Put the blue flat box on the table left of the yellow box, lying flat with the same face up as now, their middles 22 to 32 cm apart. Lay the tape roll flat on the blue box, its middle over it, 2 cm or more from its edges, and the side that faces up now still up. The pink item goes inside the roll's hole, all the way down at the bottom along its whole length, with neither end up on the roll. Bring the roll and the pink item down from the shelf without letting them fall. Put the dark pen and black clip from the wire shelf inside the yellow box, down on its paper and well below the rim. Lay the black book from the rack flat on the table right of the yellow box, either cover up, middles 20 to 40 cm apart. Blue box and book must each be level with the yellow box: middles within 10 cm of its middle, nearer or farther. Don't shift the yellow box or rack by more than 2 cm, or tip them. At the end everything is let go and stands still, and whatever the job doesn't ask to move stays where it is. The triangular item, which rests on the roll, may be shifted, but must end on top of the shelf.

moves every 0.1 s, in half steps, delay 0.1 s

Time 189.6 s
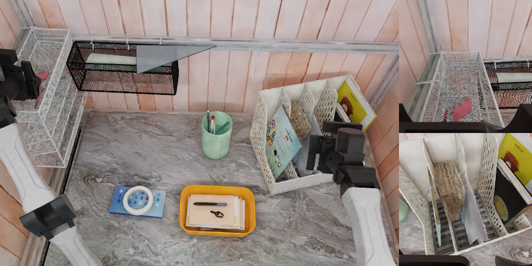C556 R590726379505566575600502492074 L386678416508528596599504491049

L511508553510518503500
L510522560506516502500
L504542562500514500500
L495554552492508500500
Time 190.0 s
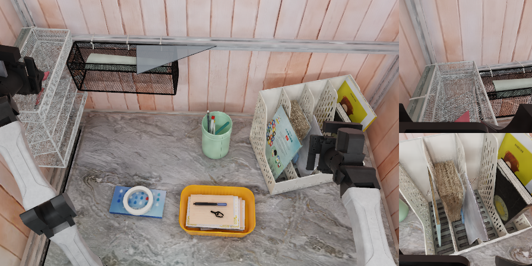C556 R590726379505566575600502492074 L388677422514523596599507485049

L489556545490502501500
L490550533488500503500
L492544527490498503500
L493540524492498502500
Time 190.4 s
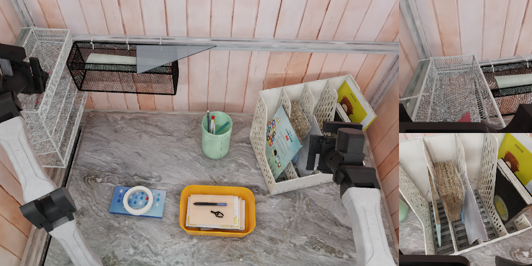C556 R590726379505566575600502492074 L387682425514527595598507483049

L493540524492500500500
L495542520490500499500
L495538518492500496500
L495534520492500496500
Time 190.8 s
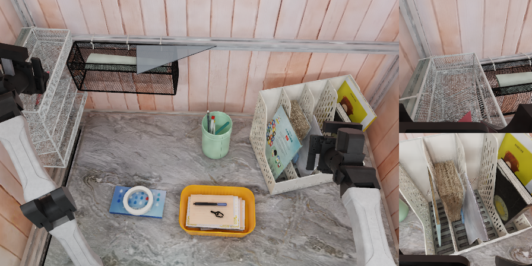C556 R590726379505566575600502492074 L387683426514528595598508484049

L495534520492500496500
L493532520494500498500
L493526516
L497514510
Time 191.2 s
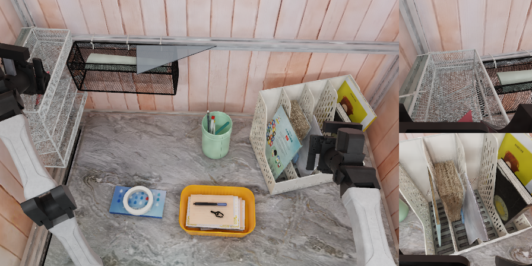C556 R590726379505566575600502492074 L387686428514530594598507483048

L496510504
L496510504
L496506502
L498506500
